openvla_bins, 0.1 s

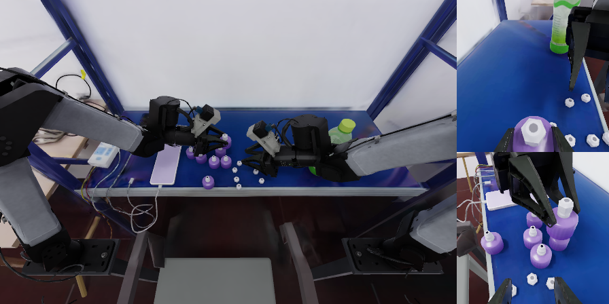R 55 13 560, -85 3 52, 32 -75 57, 39. L -16 -38 590, 94 7 33, 14 80 -59, 32. Camera 550, -1 -60 -80

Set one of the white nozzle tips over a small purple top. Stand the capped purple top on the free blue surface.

136 136 128 129 131 135 107 137 123 133 128 128 128 74
